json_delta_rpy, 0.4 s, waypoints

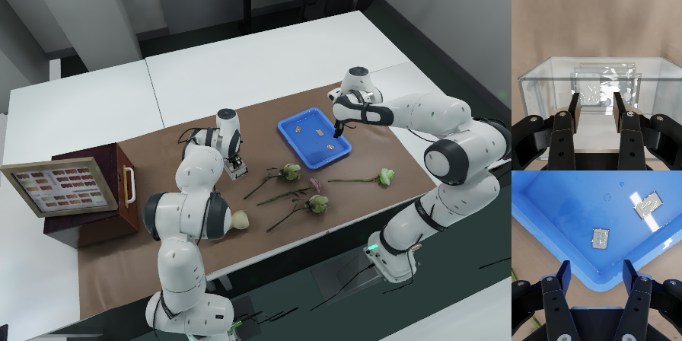R 514 -392 136, -1 -1 -100, 84 -54 -1, 58. L 568 105 48, 0 0 -100, 98 22 0, 36. Camera -121 250 1150, 48 -18 -86, -35 -94 0

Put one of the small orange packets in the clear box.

{"right": {"position": {"x": 0.0, "y": 0.1, "z": 0.0}, "rotation": {"roll": 0.2, "pitch": -0.4, "yaw": 0.2}, "grip": 0.66}, "left": {"position": {"x": -1.8, "y": 37.1, "z": 67.8}, "rotation": {"roll": 0.1, "pitch": 0.1, "yaw": 0.0}, "grip": 0.58}}
